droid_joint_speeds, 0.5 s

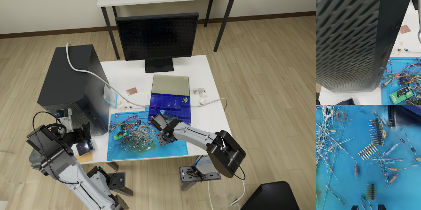R joints 43 78 43 -43 4 25, 188 -88 40, 19 9 -98, 31 -95 -3, 21. L joints 41 39 65 -67 33 25, 189 292 299, 84 0 -55, 0 -100 0, 92. Camera -141 -42 931, 53 -2 -85, -8 -100 -3

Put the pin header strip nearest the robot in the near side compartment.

[-0.04, 0.23, 0.01, 0.11, -0.01, -0.02, 0.78, 0.00, 0.00, 0.00, 0.00, 0.00, 0.00, 0.00]
